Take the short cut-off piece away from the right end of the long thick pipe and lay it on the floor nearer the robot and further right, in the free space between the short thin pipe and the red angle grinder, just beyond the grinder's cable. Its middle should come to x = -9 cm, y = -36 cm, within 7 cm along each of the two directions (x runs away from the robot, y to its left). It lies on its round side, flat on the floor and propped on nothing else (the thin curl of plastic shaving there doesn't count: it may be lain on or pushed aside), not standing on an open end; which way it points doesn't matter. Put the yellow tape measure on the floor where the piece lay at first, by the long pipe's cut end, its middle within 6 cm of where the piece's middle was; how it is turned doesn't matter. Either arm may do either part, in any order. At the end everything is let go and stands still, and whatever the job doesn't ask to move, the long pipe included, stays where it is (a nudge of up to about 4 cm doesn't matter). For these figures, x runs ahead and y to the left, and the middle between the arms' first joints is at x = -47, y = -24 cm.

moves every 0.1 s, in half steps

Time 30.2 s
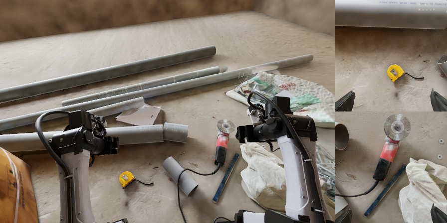C546 R580634344499587549600499503092 L430636333499589545600497507092

R487514517506488498500 L500516498500506500500
R474528532512476495500 L500530496500514500500
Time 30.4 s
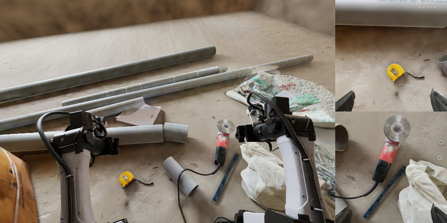C546 R580636347499587550600499504092 L430638333500590543600497505092

R457540543516462493493 L500544494502522500500
R445538541519454491493 L503542490506526500500
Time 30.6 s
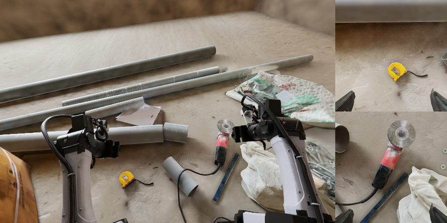C546 R578641352497585553599496512087 L429644333502591541600498501092

R456518523516462495500 L507522490508522500500
R454520523516462495500 L508524493508524498500
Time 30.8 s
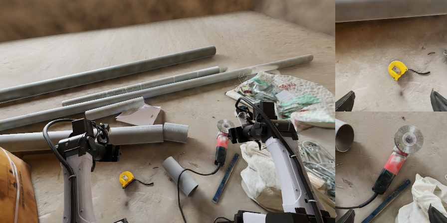C546 R575645355493583555598494521086 L429647332504591541600498495092

R450522535522456493500 L508530495510528499500
R454516523516462495500 L508524495508522498500
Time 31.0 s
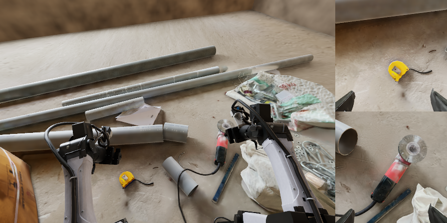C546 R572647358490580558595491529086 L429652331507591540599498489092

R452522523514460495492 L508526495508524498500
R448524537520456493492 L506532494510526499500
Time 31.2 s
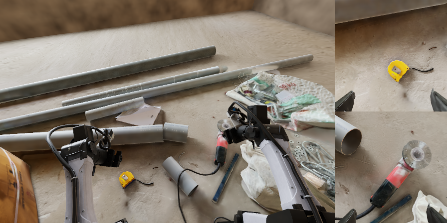C546 R570649361486578561593488536080 L429655331509591540599497484092

R454522527514462495500 L506522494510522499500
R452532527512460495500 L508526495510526499500
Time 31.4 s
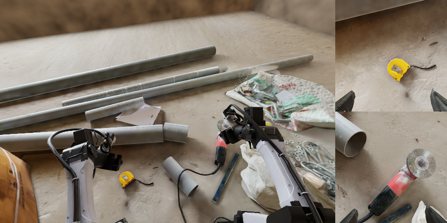C546 R567651364482575563589485543078 L429659330511591539598497479092

R449536541518456493500 L508530498510528499500
R454534529512462495500 L508522497508522498500
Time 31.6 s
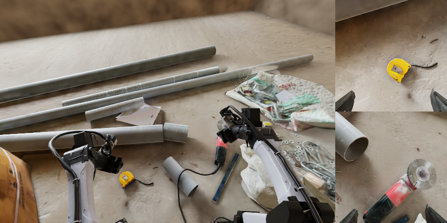C546 R564654368478572565584481550078 L430663329514591539596497473092

R450542527508460495492 L508526497508524498500
R445538539516454493492 L506534498510526499500
